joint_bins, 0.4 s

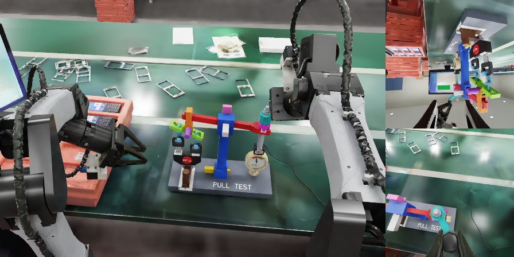R joints 0 70 74 -46 -7 -7, 350 -181 290, 74 12 -67, 16 -99 0, 18. L joints 14 84 63 -67 55 -91, 274 128 190, 22 -79 -57, 97 26 2, 36. Camera -262 -45 730, 76 8 -64, 10 -99 0

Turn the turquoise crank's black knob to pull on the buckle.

123 135 132 128 125 126 0 128 128 128 128 128 128 99
